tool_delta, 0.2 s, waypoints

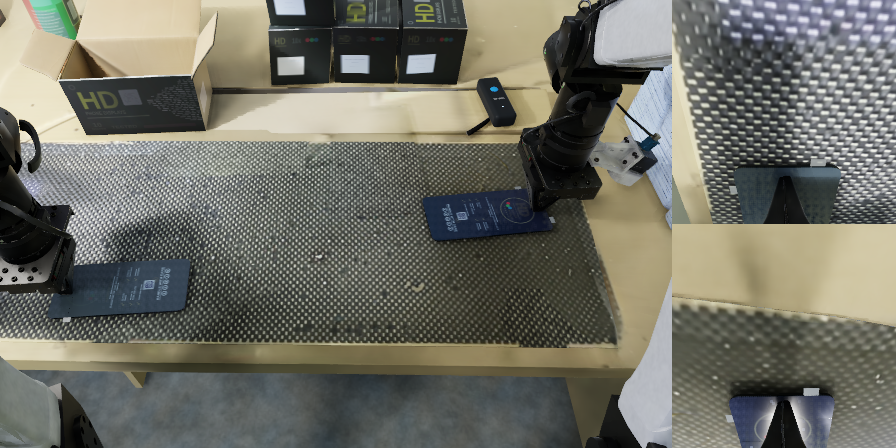R 260 543 455, -1 100 1, 8 1 -100, 0. L -328 544 333, 0 100 -1, -6 1 100, 0. Camera 559, -1 79 62, 100 1 0

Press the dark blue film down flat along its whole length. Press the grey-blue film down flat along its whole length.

R491501475497500497500 L494501474500500501500
